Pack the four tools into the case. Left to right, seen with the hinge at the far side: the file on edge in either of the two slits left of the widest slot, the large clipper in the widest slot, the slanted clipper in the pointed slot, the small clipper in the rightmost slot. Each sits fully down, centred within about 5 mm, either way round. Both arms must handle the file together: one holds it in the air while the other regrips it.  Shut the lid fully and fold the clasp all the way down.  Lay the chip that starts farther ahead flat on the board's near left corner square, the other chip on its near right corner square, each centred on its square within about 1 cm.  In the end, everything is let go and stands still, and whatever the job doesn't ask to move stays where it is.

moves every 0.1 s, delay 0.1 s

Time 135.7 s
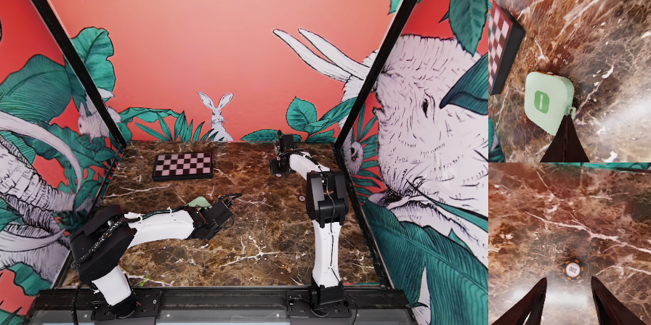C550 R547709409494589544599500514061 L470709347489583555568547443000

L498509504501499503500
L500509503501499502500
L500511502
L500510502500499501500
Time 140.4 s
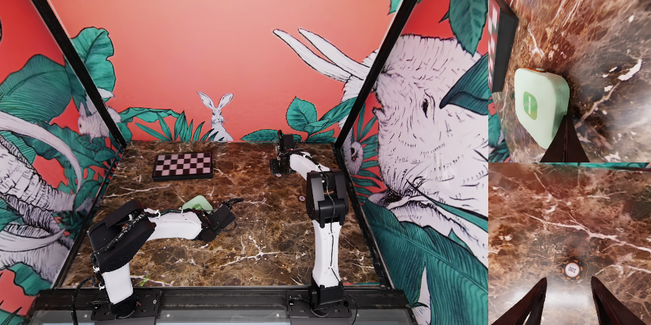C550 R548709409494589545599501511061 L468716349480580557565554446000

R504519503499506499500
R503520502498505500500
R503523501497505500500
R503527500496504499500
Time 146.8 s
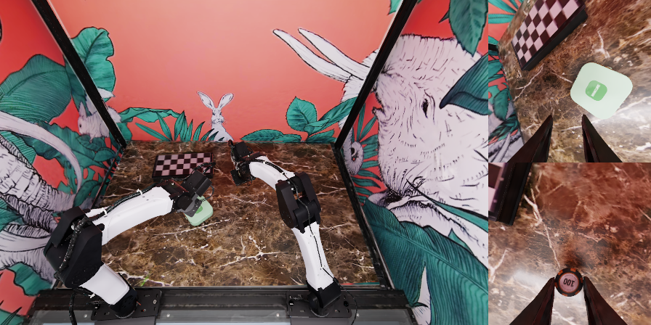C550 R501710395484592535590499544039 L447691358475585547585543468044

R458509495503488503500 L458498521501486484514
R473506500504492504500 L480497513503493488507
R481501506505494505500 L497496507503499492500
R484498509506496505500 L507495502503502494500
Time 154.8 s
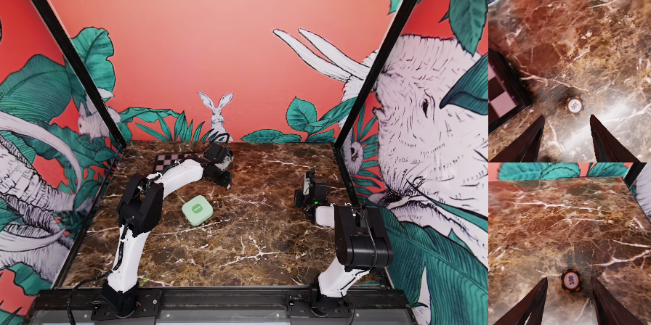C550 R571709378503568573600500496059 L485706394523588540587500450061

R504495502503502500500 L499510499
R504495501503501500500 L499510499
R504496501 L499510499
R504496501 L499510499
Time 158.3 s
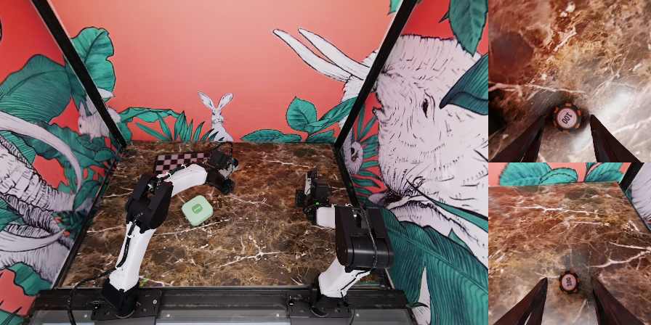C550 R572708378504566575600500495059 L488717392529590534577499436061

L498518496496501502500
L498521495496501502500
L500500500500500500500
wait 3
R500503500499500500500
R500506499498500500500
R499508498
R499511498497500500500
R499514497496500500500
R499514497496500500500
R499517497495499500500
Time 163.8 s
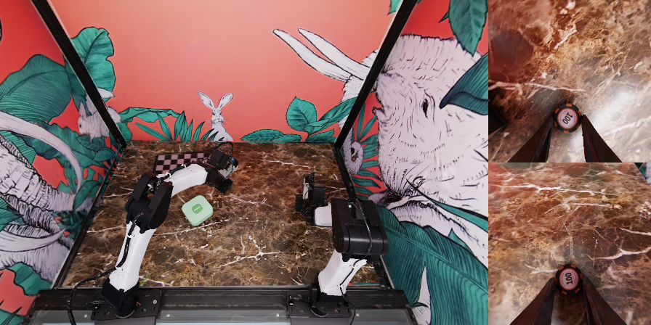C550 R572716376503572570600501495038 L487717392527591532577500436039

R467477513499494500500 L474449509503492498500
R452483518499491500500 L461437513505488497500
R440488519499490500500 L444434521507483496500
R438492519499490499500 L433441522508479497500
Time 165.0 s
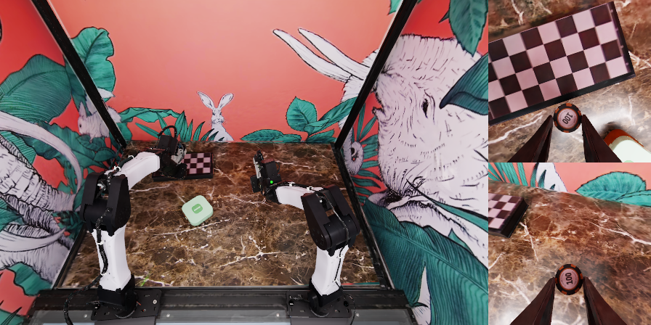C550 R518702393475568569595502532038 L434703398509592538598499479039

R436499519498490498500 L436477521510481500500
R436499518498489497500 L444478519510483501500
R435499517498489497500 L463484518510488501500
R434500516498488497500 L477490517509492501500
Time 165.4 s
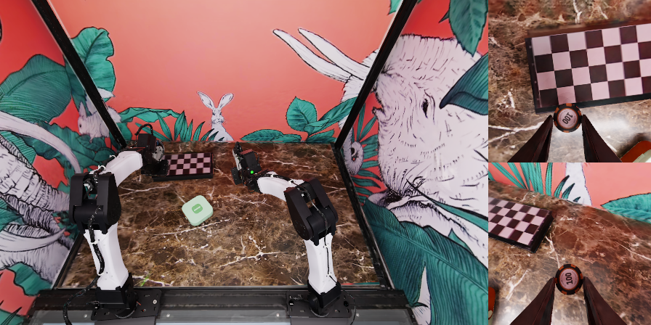C550 R497698401467567567591502542038 L415703400502591541600499498039

R436502514498487496500 L488495516509495501500
R437505512497487496500 L492500513508496501500
R446509508496488496500 L494502510506497501500
R453511504496489496500 L495500509505497501500
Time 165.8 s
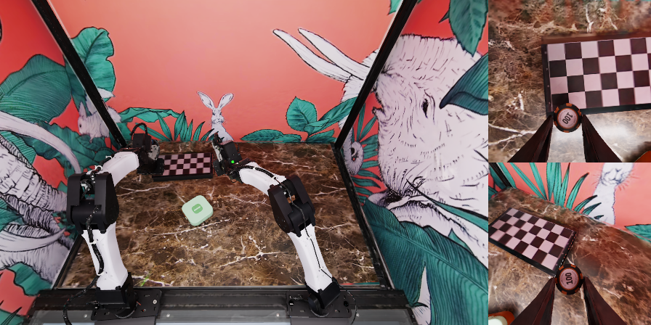C550 R476694409459565564585502553038 L411703402500590544600499501039

R470520498495492495500 L494497510505497501500
R482527495496494495500 L494497509505497501500
R491530492496496496500 L494497508504497501500
R493529494497497497500 L495497508504497501500
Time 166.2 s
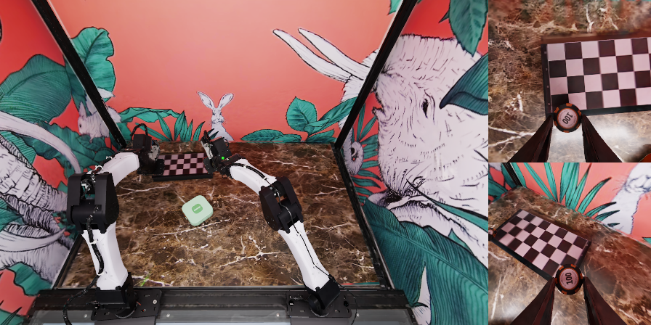C550 R468696411456566561581501558038 L411703402500589545600499502039

R493523494498498498500 L495498507504497501500
R493520495498498498500 L494497507504497501500
R494518495498498498500 L494497507504497501500
R493517496498498498500 L494498507504498501500
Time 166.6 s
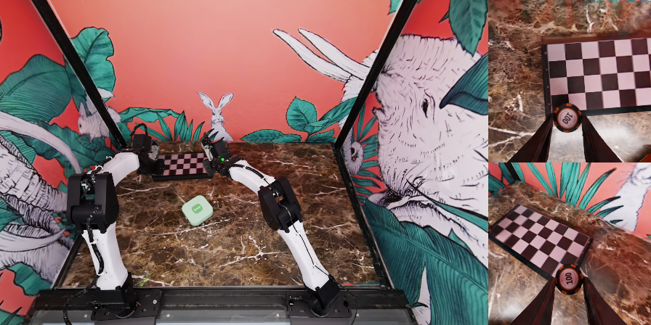C550 R468698411456567560581501558038 L411703403500589545600499502039

R493516496498498498500 L495497507504498501500
R493516496499498498500 L495498507504498501500
R493514496 L495498507504498501500
R493513496 L495498507504498501500
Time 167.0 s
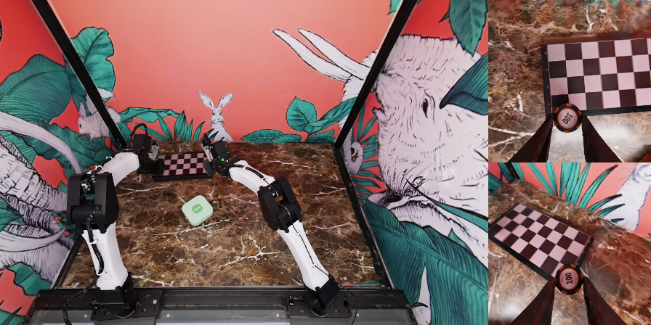C550 R468699411456568559581501558038 L411703403500589545600499502039

R493513496 L495498507504498501500
R493513496 L495498507503498501500
R493513496 L496498506503498501500
R494513496 L497498504
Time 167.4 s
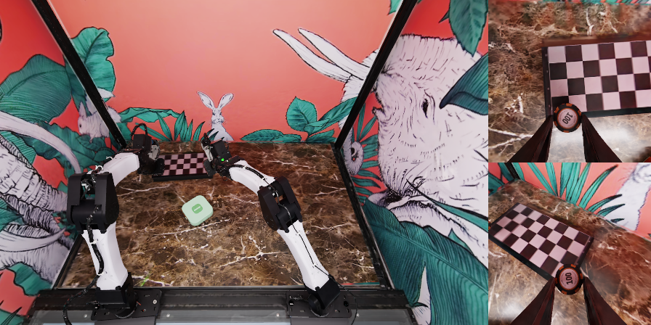C550 R468699411456568559581501559038 L411703403500589546600499502039

R494512496 L497498504
R496509497 L497498503
R497505498 L498499502
R498504499 L498499502
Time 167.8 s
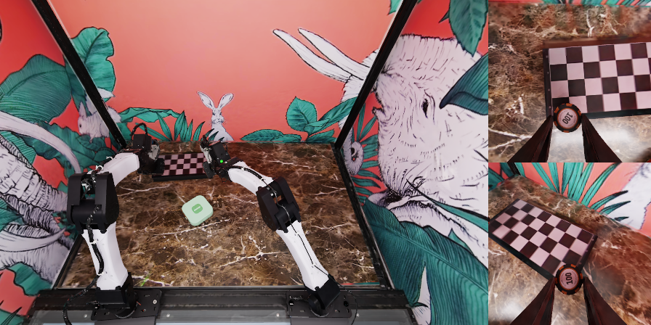C550 R466701410456568558580501560038 L411703404500588547600499502039

R498504499 L498499502
R498504499 L498498502
R498504499 L497498502
R498504499 L498499502
R498505499 L498499502
R498504499 L498499502
R498504499 L498499501
R498504499 L498499502
R498504499 L499499501
R498505499 L497502501500497500500
R498504499 L495504502500495500500
R498503499 L495505502500494500500
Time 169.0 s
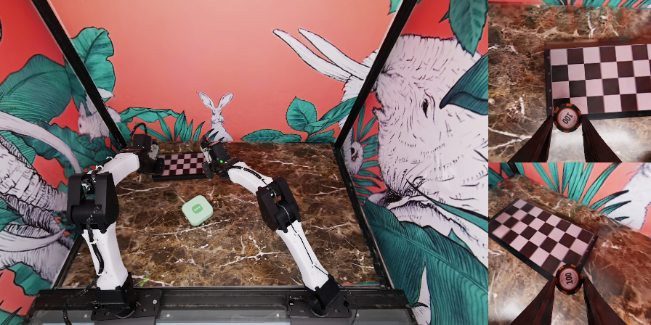C550 R466702410456569558580501560038 L411703404499588547600499504039

L494507502500493500500
L493507502500493500500
L494506502500493500500
L494507502500494500500
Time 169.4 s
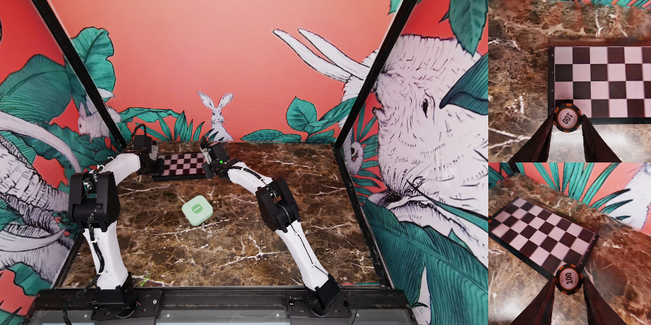C550 R466702409456569558580501560038 L409705404496588547600499509039

L494507502500493500500
L494507502500494501500
L495507502500495501500
L496508501500497500500
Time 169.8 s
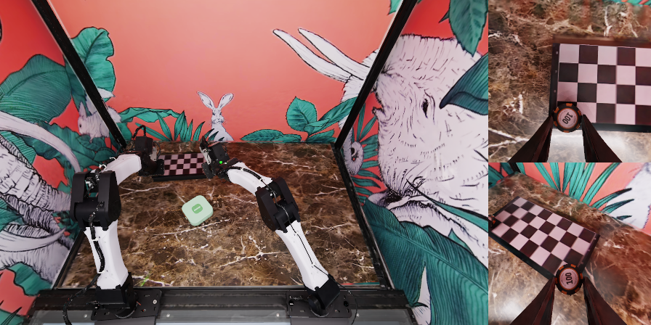C550 R466703409456569558580501560038 L408707405494589546599500515039

L498507501
L498508500499499500500
L498509499
L498507500
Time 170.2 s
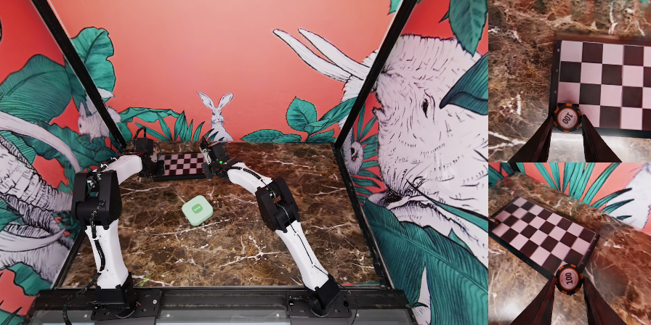C550 R466703409456569558580501560038 L408710405493589545599500516039

L498507499498499500500
L500500500500500500500
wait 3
R499502501
R497504501500498500500
R497505500
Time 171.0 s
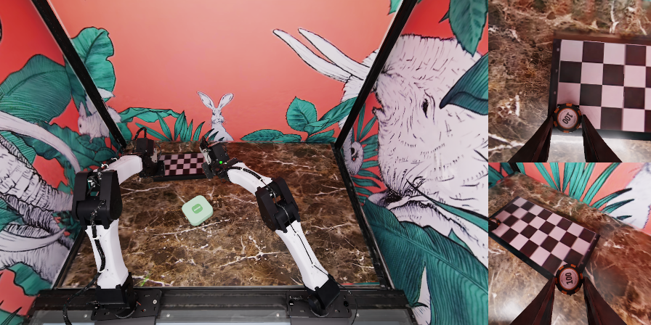C550 R466703409456569558580500560038 L408710405493589545599500516039

R496506500500497501500
R500500500500500500500
R500500500
hold
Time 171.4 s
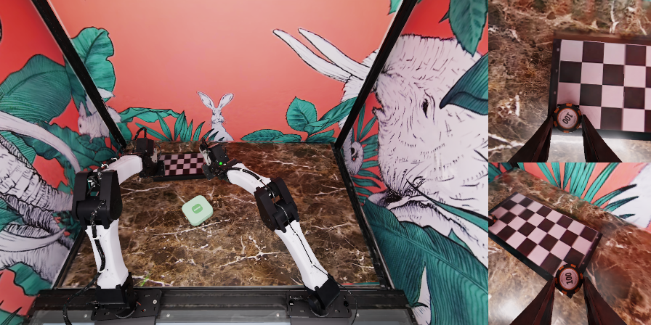C550 R466705409456569557579500561038 L408710405493589545599500516039

hold
R501503499
R501505499499500499500
R501508498
R502511497
R502513497497500498500
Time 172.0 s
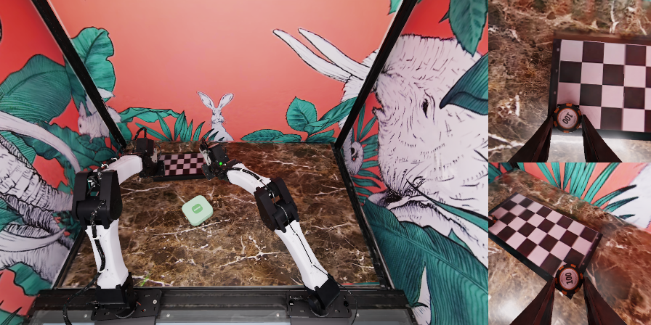C550 R465705410456569558579500561038 L408710405493589545599500516039

R502514497497500498500
R502515496497500498500
R502513496497500498500
R502511497
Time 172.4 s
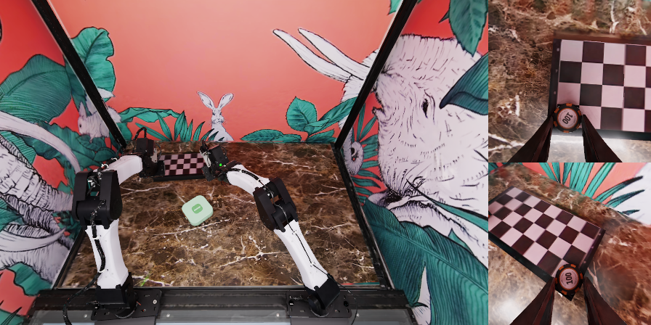C550 R466708409457570557579500561038 L408710405493589545599500516039

R502511497497500498500
R502513496497500498500
R502513496497500498500
R502512497497500498500
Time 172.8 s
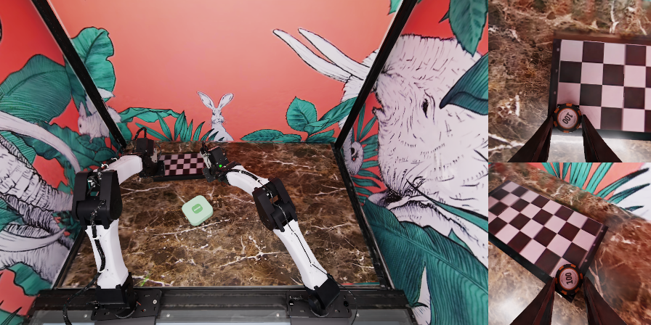C550 R466711409457571556579500561038 L408710405493589545599500516039

R502514496497500498500
R503516496497500498500
R500500500500500500500
hold
hold
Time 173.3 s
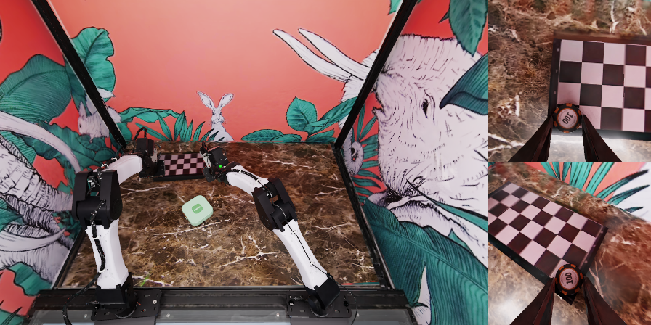C550 R466710409457571556579500561038 L408710405493589545599500516039

hold
R500497500
R500494500501500501500
R499490501
R499487501
R499487501
R499488501
R500488501
R500488501
R500488501
R500488501
R500488501
R500488501
R500488501
R499488501
R500489501
R500490501
R500491500
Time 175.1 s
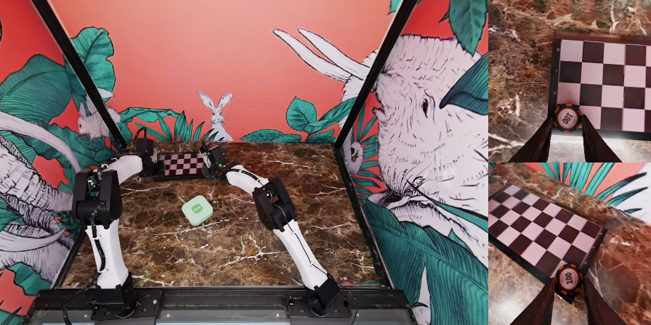C550 R465710410457571556579500561038 L408710405493589545599500516039

R500491500
R500491500
R500491500
R500491500
R500491501
R500492501
R500492501
R500492501
R500492501
R500492501
R500492501
R500492501
R500492501
R497495501502498502500
R494500500502497502500
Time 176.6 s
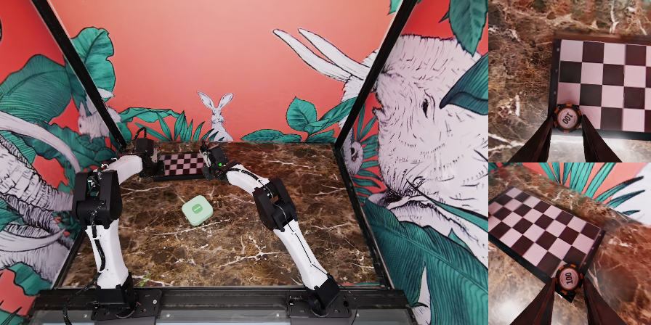C550 R465708410457570557579500561038 L408710405493589545599500516039

R493503500501496502500
R493508499500496502500
R494511498500496501500
R494512499500497501500
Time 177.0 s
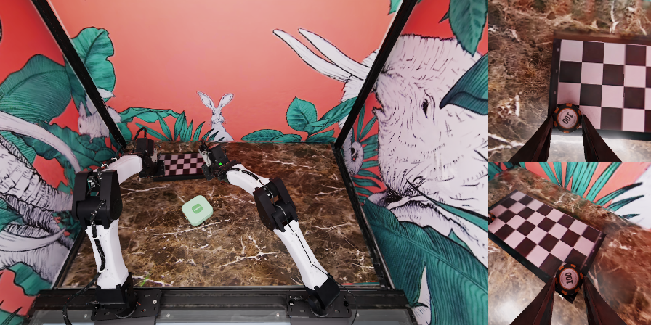C550 R465707410455569557578500562038 L408710405493589545599500516039

R496515499
R496519498498498500500
R497520497498498500500
R497524497497498499500
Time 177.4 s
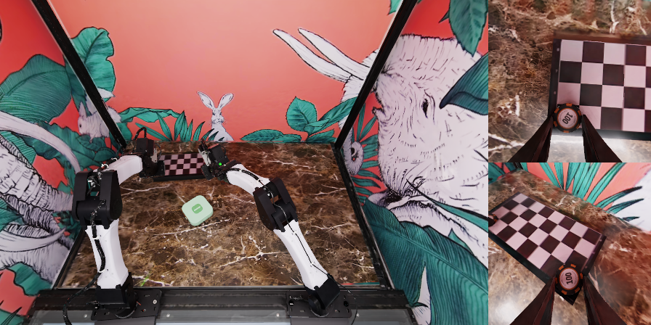C550 R464706410454568557578500563038 L408710405493589545599500516039

R498527496497498499500
R498527496497498499500
R498530496496498498500
R499533495496498498500
R499534496496498498500
R499534495496498498500
R499534496496498498500
R499534495496498498500
R499534495496498498500
R499534495496498498500
R499534496495498498500
R499534496495498498500
R499531496496499498500
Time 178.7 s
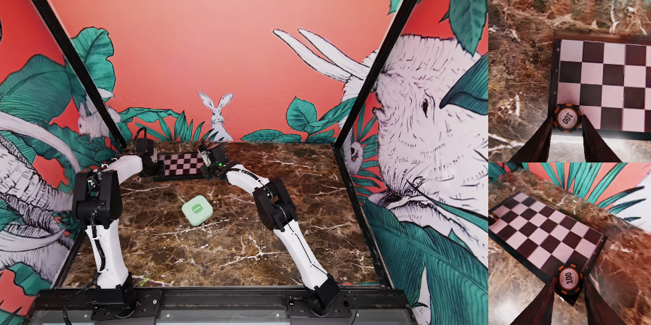C550 R464708410454568557577499564038 L408710405493589545599500516039

R500500500500500500500
R500500500
hold
hold
hold
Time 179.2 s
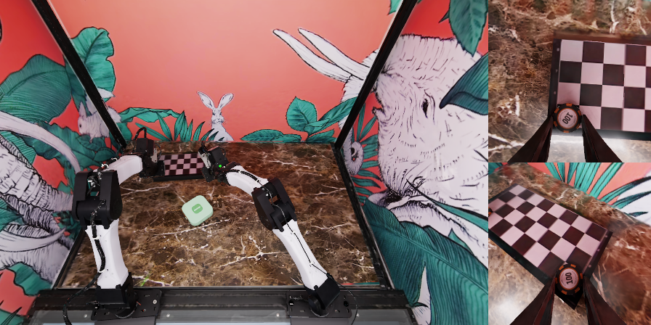C550 R464710410454569556577500564038 L408710405493589545599500516039

hold
R501501499499500500518 L500500500500500500517
R501501499499500499518 L500500500500500500517
R501501499499500499511 L500500500500500500511
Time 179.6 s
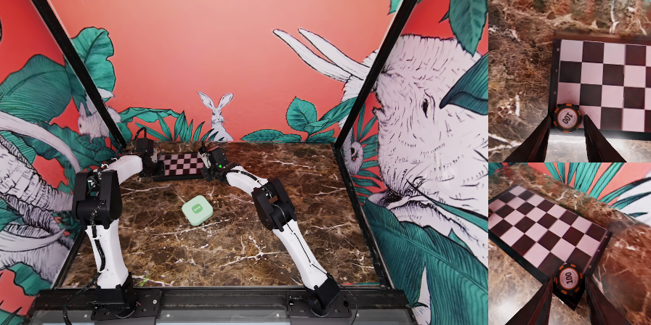C550 R464710410454569556577500564050 L408710405493589545599500516050

hold
hold
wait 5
R500495500500500500500 L500494501501500500500
R500489501501500501500 L500488502503500500500
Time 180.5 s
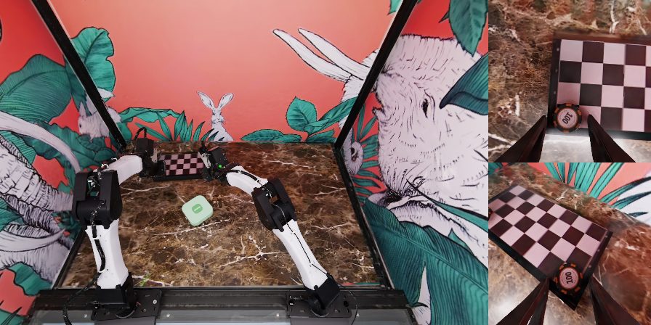C550 R464710410454569556577500564055 L408710405493589545599500516055

R499481502502500502500 L500480504505500500500
R498473502504500503500 L500473505506500500500
R498466502504500503500 L500466504506500500500
R498460503504500503500 L500459503506500500500
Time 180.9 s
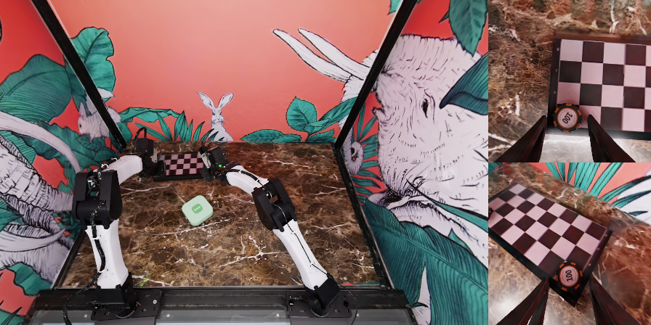C550 R464709409454570555577500564055 L408710405493589545599500516055

R505461493504500503500 L501454493507500500500
R512464485503500503500 L501452485507500500500
R521466472503500502507 L502452470507500500507
R525466468504500503507 L502456460506500500507
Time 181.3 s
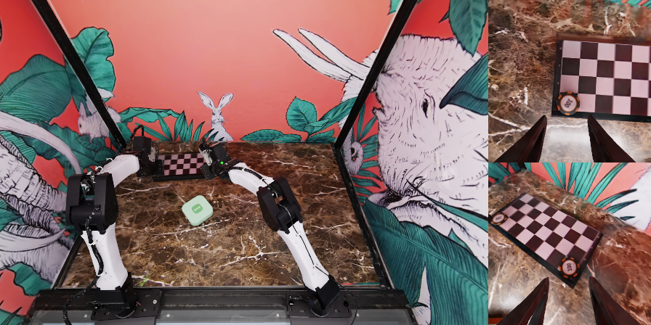C550 R467701405454570555577500564056 L408703400493589546599499516057

R526466466504500503508 L502459453505500500509
R526466466505500504505 L502460453505500500505
R523468470505500504506 L502462458506500500506
R521473472505500504500 L502466462505500500500
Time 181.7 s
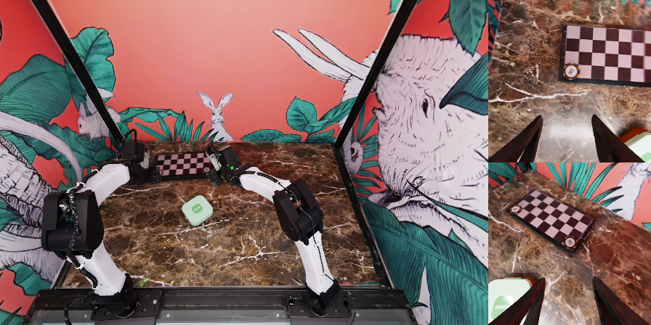C550 R477692392455570555577500564066 L409694384493588547599499515067

R512481485505500504500 L501476478504499500500
R504490495504500503500 L501484491504499500500
R499496502503500502500 L500489499503499500500
R498501503 L500491500
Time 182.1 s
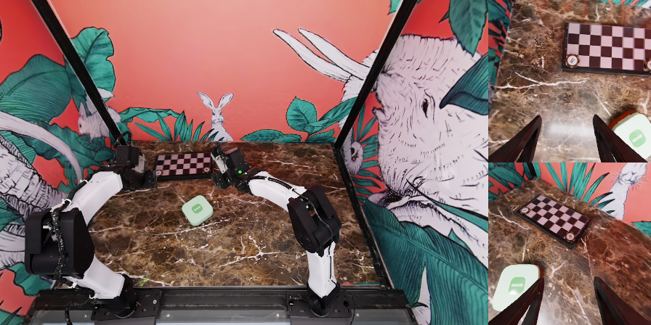C550 R482686386453568557577500564069 L409689376493588548599499516070

R499501502 L500489502504500500500
R499501502 L501489503504500500500
R499501502 L500489503504500500500
R499501502 L500489503504500500500
R499501502 L500489503504500500500
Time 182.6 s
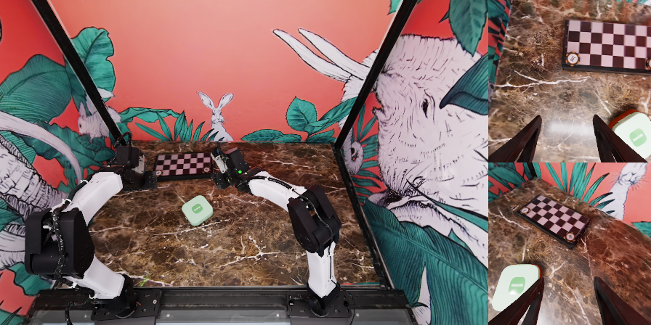C550 R482686386453568557577499564069 L409689376493588547599499516070

R499501502 L500489503504500500500
R499502501 L500489503504500500500
L501489503504500500500
L500490503504500500500
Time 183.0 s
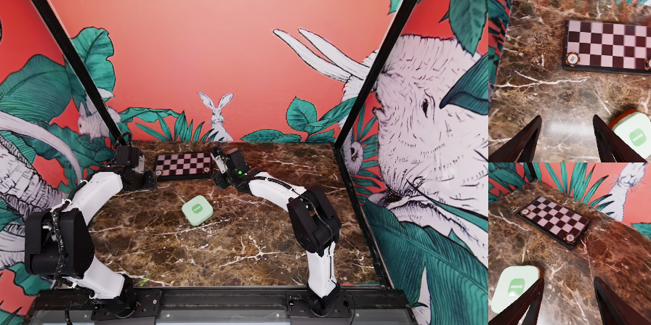C550 R482686386453566558577499564069 L409689376493588547599499516070

L500492503503500500500
R500502500 L500494503
R500502500 L501495503
L500495503
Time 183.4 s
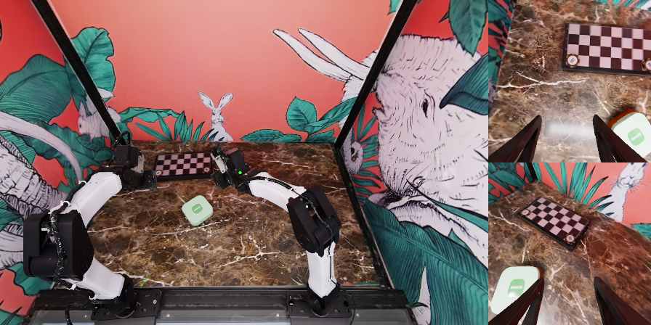C550 R481686387452566558577499564069 L409687376493587549599499516070

L500495503
L500495503
L500495503
L500495503
L500495503
L500495503
L500496503
L500496503
L500496503
L500496503
L500496503
L500496503
L500496502
L500496503
L500497502
L500498502
L500498502
L500498502
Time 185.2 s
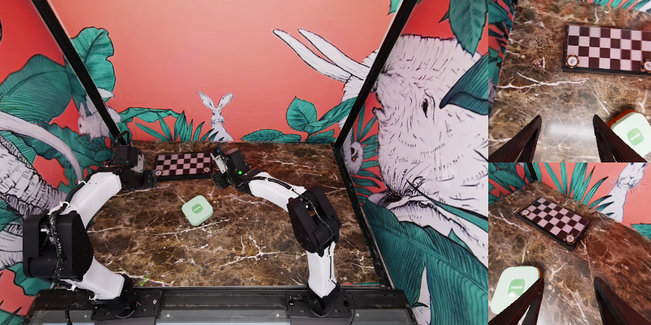C550 R481686387452566558577499564069 L409687376493587549599499516070

L500498502
L500498502
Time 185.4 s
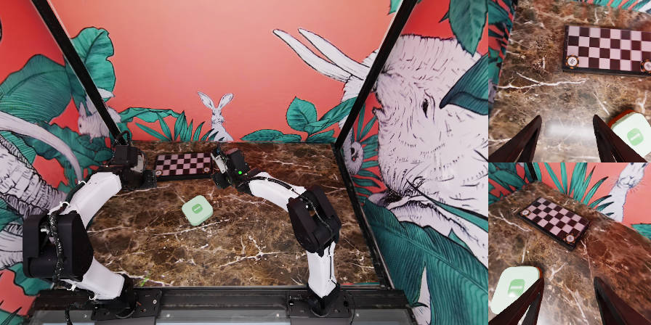C550 R481686387452566558577499564069 L409687376493587549599499516070

done
